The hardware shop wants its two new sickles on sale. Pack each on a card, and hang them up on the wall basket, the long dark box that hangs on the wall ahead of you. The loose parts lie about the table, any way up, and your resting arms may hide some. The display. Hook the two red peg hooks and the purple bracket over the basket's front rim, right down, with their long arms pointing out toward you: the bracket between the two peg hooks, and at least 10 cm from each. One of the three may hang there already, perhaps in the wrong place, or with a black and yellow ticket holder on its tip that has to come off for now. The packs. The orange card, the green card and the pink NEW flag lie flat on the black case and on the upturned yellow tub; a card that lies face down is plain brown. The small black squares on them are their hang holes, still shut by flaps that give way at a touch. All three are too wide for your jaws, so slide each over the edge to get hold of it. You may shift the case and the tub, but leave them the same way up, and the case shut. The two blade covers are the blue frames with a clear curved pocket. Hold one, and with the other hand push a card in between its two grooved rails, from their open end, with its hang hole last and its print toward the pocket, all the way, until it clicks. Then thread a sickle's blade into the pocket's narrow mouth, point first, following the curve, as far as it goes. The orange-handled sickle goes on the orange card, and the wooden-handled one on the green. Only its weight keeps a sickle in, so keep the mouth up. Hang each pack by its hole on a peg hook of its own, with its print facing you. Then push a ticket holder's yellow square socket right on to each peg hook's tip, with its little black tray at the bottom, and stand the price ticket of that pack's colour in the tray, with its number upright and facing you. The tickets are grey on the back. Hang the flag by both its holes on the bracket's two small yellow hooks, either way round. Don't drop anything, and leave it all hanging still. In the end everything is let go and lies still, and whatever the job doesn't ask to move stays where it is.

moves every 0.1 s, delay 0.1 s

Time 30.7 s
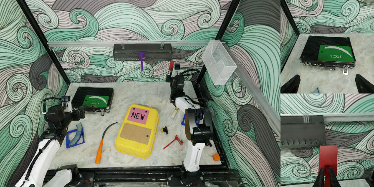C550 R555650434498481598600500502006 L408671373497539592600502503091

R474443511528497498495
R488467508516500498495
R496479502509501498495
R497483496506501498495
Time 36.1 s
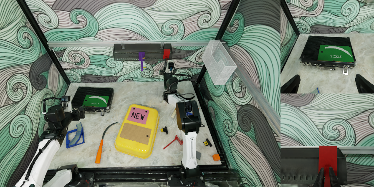C550 R545639440492445583600495507006 L408671373497539592600502503091

R501533508495500498495
R501530508495500498495
R501519505496500499495
R501514505496500499495
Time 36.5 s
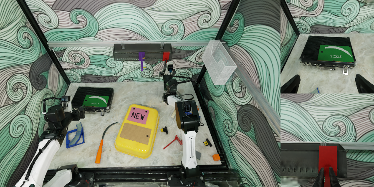C550 R545644441491445583600494507006 L408671373497539592600502503091

R501512505496500500495
R500510505496500500495
R500510505496500500495
R500510505496500500495
R500508504497500500495
R500508504497500500495
R500508504497500500495
R500508504497500500495
R499506498497500500495
R498505493496500500495
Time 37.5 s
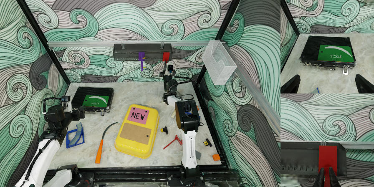C550 R546645441491446583600494507006 L408671373497539592600502503091

R498504493497500500495
R498492489499500501495
R497479485
R497475483503499502495
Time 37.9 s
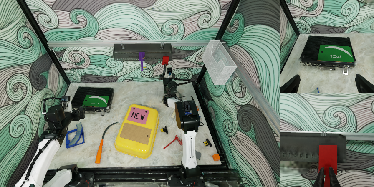C550 R546653440490453588599493508006 L408671373497539592600502503091

R497468483505499502495
R497461481508499503495
R497457479509499503495
R497455476510499503495
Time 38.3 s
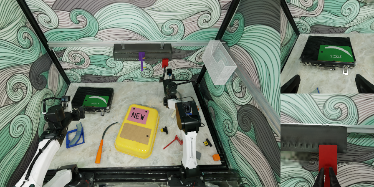C550 R546657440490459590599493508006 L408671373497539592600502503091

R498449475512500503495
R498442476515500504495
R499437477517500504495
R499436477518500504495
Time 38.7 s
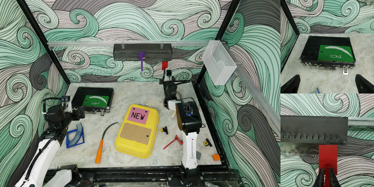C550 R546660439490464593599493508006 L408671373497539592600502503091

R499436477518500504495
R499436477518500504495
R498440479517500504495
R498452482515499503495
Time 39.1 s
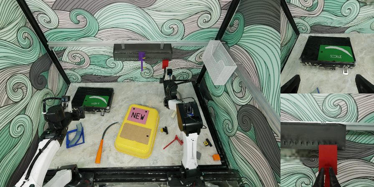C550 R546652437490458590600494508006 L408671373497539592600502503091

R500470488511500502495
R501486494506500501495
R501496499
hold
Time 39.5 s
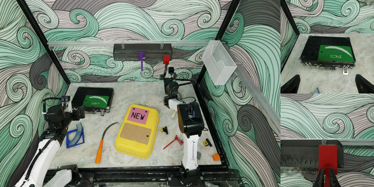C550 R546645434491450586600495508006 L408671373497539592600502503091

hold
R500502502
R500502502
R500502502
R500502502
R500502502
R500502502
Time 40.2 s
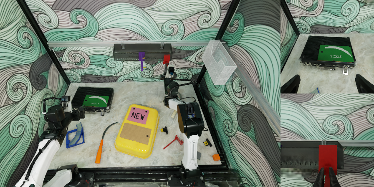C550 R546644434491449586600495508006 L408671373497539592600502503091

R500503501
R500504501
R499504501
R499504501
R499504501
R500504501
R500504501
R500494501
R500485501497500500495
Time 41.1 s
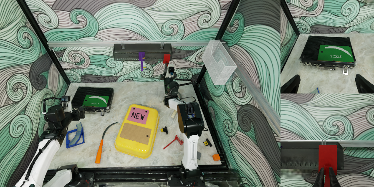C550 R546644434491449586600495508006 L408671373497539592600502503091

R500475500496500500495
R500463497
R502456496500500500495
R503456499500500500495
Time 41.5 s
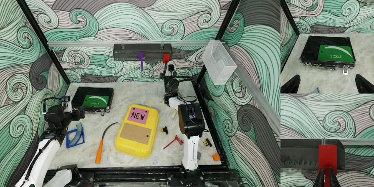C550 R545640435491454589600495508006 L408671373497539592600502503091

R503470502
R502483504
R502492505
R503493506
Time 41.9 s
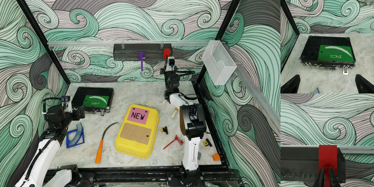C550 R545635437491455589600495508006 L408671373497539592600502503091

R503494507
R503499507
R503504506
R503507505
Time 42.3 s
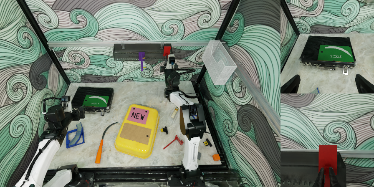C550 R545631438491454588600495508006 L408671373497539592600502503091

R504505504
R504504503
R503504503
R502503503
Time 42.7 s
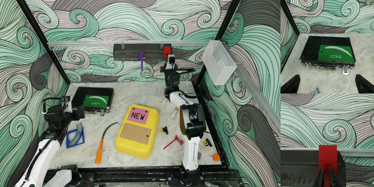C550 R545632438491455589600495508006 L408671373497539592600502503091

R501502502
hold
hold
hold
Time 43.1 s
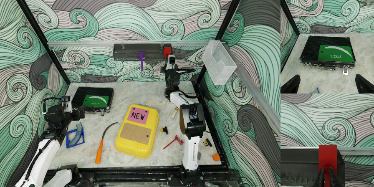C550 R546633439491455589600495508006 L408671373497539592600502503091

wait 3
R500501502
R500502505500501501495
R500504507
R500506508
R500508508498501501495
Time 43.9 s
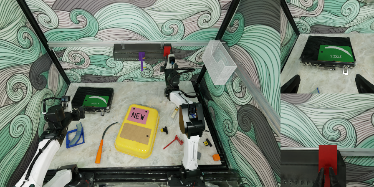C550 R545633441491454589600495508006 L408671373497539592600502503091

R501508507
R501510505
R501513503
R501515502
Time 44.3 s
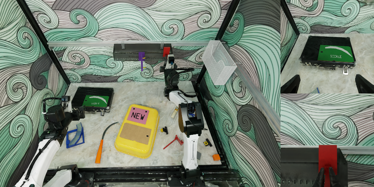C550 R545636442491456589600496508006 L408671373497539592600502503091

R501516501
R501516500
R501518499
R501519499
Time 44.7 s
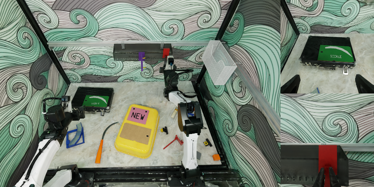C550 R545639443491455589600496508006 L408671373497539592600502503091

R501519498501501501495
R501518498
R501519498
R501518498501501500495
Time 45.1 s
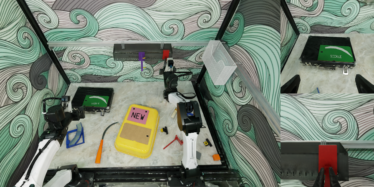C550 R545642443491454588600496508006 L408671373497539592600502503091

R501518498
R501516498
R501514497501501500495
R501512496
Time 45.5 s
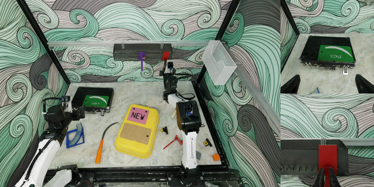C550 R545644443491453588600496508006 L408671373497539592600502503091

R500511495
R498511494501501500495
R498510496
R499510496
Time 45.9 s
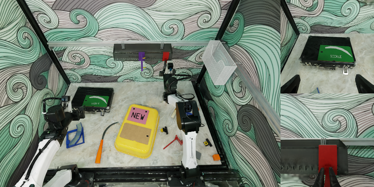C550 R545645442491452587600496508006 L408671373497539592600502503091

R499510496
R499510496
R498510496
R499510496
R499510496
R499510496
R500506499502501500495 L525496511499506499493
R501502502504501500495 L551492522498512498493
R501502502504501500523 L572489528497516498489
R501501501502501500523 L575484528498515497492
R501501499501501500517 L572484521499512498489
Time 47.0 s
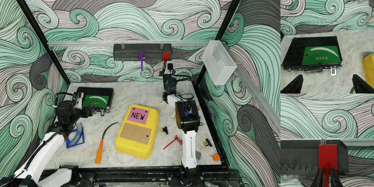C550 R545645443491449586600496508027 L429671379515543589599501484078

R501499498 L571487517498511498493
R500508483 L573491511498511498490
R499518468 L573494507497511498493
R488533457491503504500 L574497500497510499491
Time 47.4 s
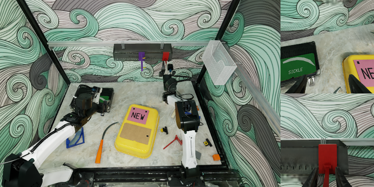C550 R546651441491451587600496508027 L455669382530545584594499467065

R477527450487505509500 L575498496497510499494
R469517444484508511500 L574499490497510500491
R469518442482510512500 L573501486497509500494
R490529439476514507500 L571504481497509500491
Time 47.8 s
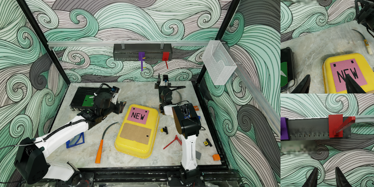C550 R534663425495468595600504506027 L482669378543547577588498453054

R509540436472516503500 L571505477497508500494
R539529441470514496500 L569507472497508501492
R559513446470510493500 L567507469498508501495
R569500449472504492500 L564508464498508501492
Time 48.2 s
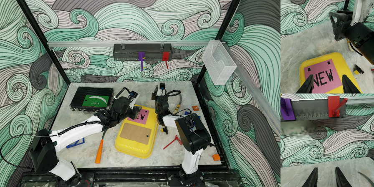C550 R540669406506494600600502495027 L506671367553548570580498441044

R567502448472498493500 L562510461498508501494
R551519441470491495500 L559513457498508501494
R537534435468487497500 L557515454498508501500
R522544426468485500500 L554524454499507502495
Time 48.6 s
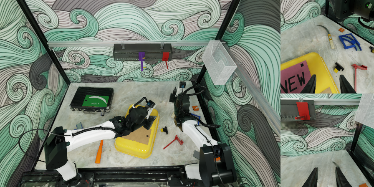C550 R565661390509511599600498491027 L527674351561550562572498431036

R512546421470485503500 L554530457499507502500
R499541442477487503500 L550544467499506502495
R491535466483489502500 L547553475499506501500
R487532485487492501500 L538562486499505500500
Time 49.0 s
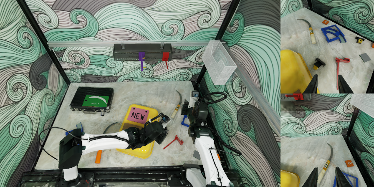C550 R571664373502528596600499498027 L541686337564554554565500424031

R490525491491494501500 L532566490500505499500
R493516493495496500500 L525569490500506499500
R495512494496497499500 L520575486499507500500
R496508496498498499500 L514554487499506500500
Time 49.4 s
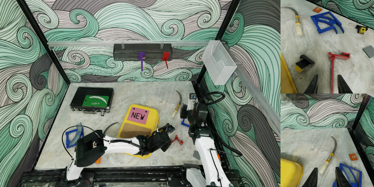C550 R569671371496537593600501504027 L549711334565557550561500421030

R499502497 L509529491500505499500
R499499498 L507506495501503497500
R500497499 L507498497502502497500
R500497500 L504501497
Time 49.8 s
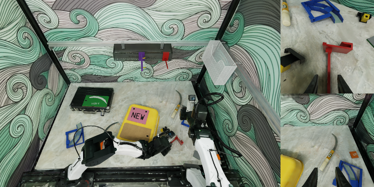C550 R569672370495537593600500505027 L551718332567556549559499419030

L502504496
L501505496
L500506497
L499506498
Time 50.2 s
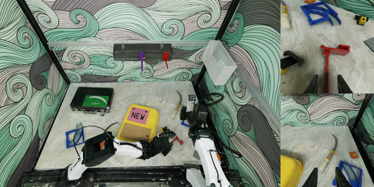C550 R569671370495537593600500505027 L552717331568555548558499419030

L499507499
L499507500
L499506500
L499503500
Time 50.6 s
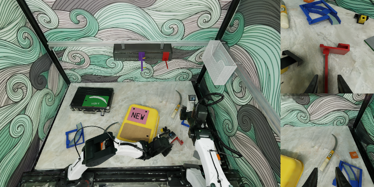C550 R569671370495537593600500505027 L552719331568556548558500419030

hold
hold
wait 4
L503503504499501499500
L507507508
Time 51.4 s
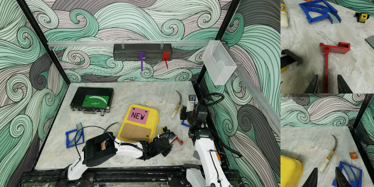C550 R569671370495537593600500505027 L552719331568556548558500418030

L509509511
L511507512
L511499513501500497500
L512492514502500496500
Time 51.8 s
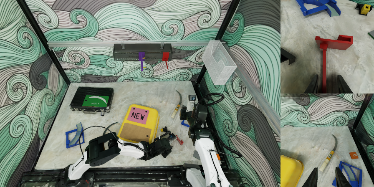C550 R569671370495537593600500505027 L553725331567559545556500417030

L513492513502500496500
L514493512501499496500
L513496512501499496500
L511496512501499497500
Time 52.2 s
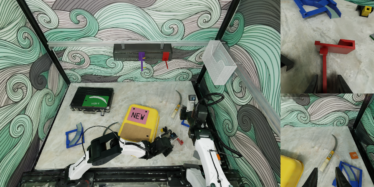C550 R569671370495537593600500505027 L555725332568557545556500417030

L508495511501499497500
L505495510
L504495509
L504495509
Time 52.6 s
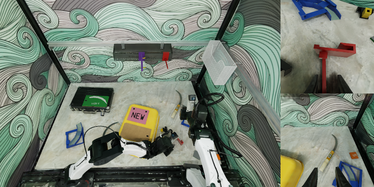C550 R569671370495537593600500505027 L556725333569557545555499417030

L504495509
L504496507
L503496505
L502496502
L502497500
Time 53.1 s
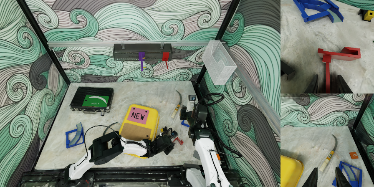C550 R569671370495537593600500505027 L557725335569556546556499417030

L501498500
hold
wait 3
L500500500500500500470
L500499500500500500470
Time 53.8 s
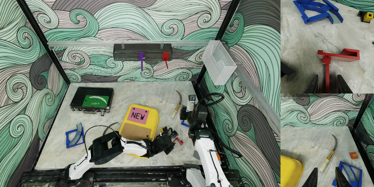C550 R569671370495537593600500505027 L557724335569555546556499417011

L500500500500500500489
L500500500500500500495
L500500500500500500495
L500500500500500500495
L500484499
L500468500
L495454515495496496495
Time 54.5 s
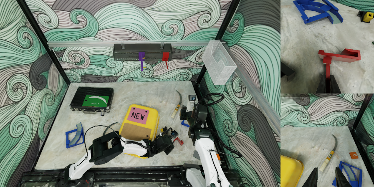C550 R569671370495537593600500505027 L557724335569556546556499417006

L491441531490492491495
L483433552485486484495
L478433565480482480495
L472440566478482478495
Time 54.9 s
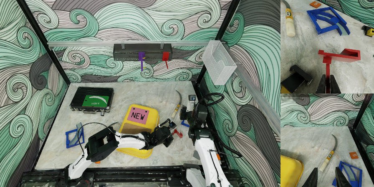C550 R569671370495537593600500505027 L553711351569554548565485425006

L470446560476483477495
L468447552476485477495
L467444548477486476495
L464438546478487475495
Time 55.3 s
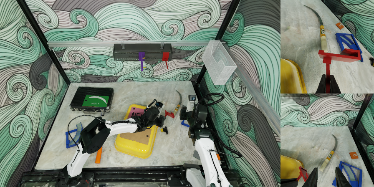C550 R569671370495537593600500505027 L542700375568552552573458446006

L461435545479487474495
L457435542480488474495
L455436540480488474495
L452437535481489474495
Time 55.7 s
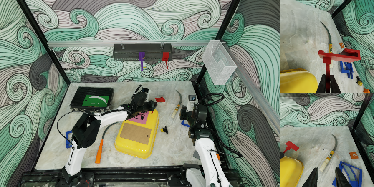C550 R569671370495537593600500505027 L526686394570546554568433469006

L451437533481490474495
L448436528482491475495
L447434525483491475495
L448431524485491475495
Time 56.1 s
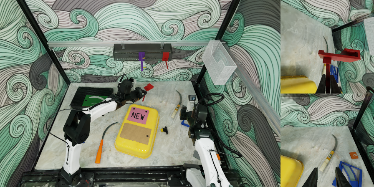C550 R569671370495537593600500505027 L507673410571539558554416491006

L450429524486491475495
L455427527488492476495
L458427528488492477495
L459429528489491478495
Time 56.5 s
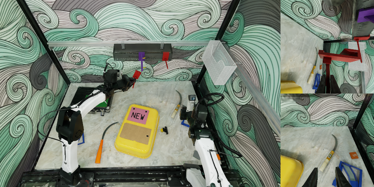C550 R569671370495537593600500505027 L488652424571528564533406505006

L460442528487492479495
L458460527484492480495
L455470527482492481495
L466485527484495485495
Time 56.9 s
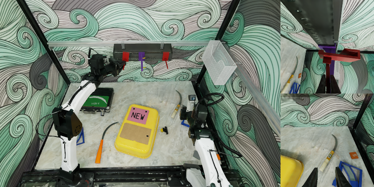C550 R569671370495537593600500505027 L472629435568515572511401510006

L479493527487497489495
L494505515489500493495
L502515505489502496495
L506517497489503498495
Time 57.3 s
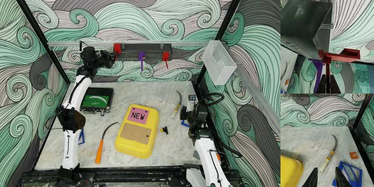C550 R569671370495537593600500505027 L464624444565512575502401514006

L505510496493502499495
L504506497495502499495
L504505497496502499495
L504503497497501499495
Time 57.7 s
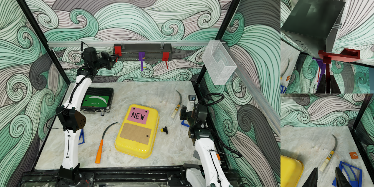C550 R569671370495537593600500505027 L464627443566516573502402520006

L503502498
L503501499
L502501499
L502501499
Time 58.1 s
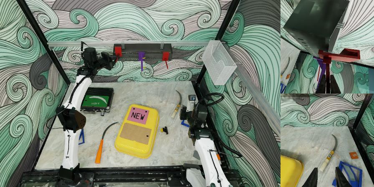C550 R569671370495537593600500505027 L464628443567517572501402522006

hold
hold
hold
L500496499
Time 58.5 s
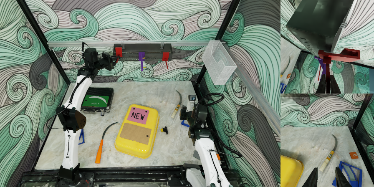C550 R569671370495537593600500505027 L465630443567518572501403523006

L500495499
L499495499
L499495499
L499495499
L499495499
L499495499
L499495499
L499495499
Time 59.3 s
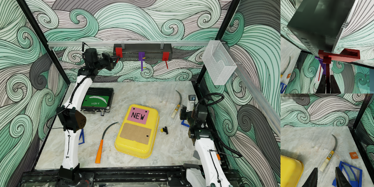C550 R569671370495537593600500505027 L465630443567518572501403523006

L499496499
L499496499
L499496502
L498497505500499500495
L498498508500498500495
L498511512497498501495
L500534515493498502495
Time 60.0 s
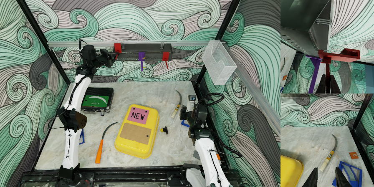C550 R569671370495537593600500505027 L464618442567510573499401514006

L501548516490499503495
L501550514490499502495
L499529507496499501495
L497508502
